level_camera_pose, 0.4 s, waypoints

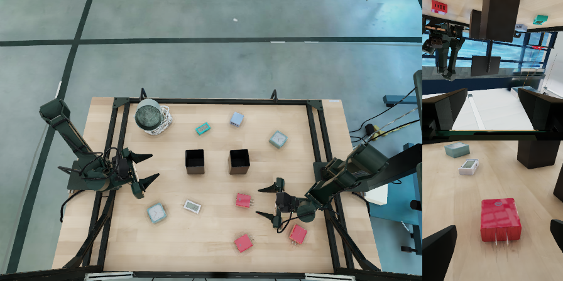R 197 999 187, -92 36 16, 18 1 98, 80. L -204 875 292, 92 6 39, -40 14 91, 80. Camera 1056, 1 91 41, 100 -1 0
R549750297408536516518501598080 L449719323592506539460514591080

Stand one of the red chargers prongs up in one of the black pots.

R549751297409537516518501598040
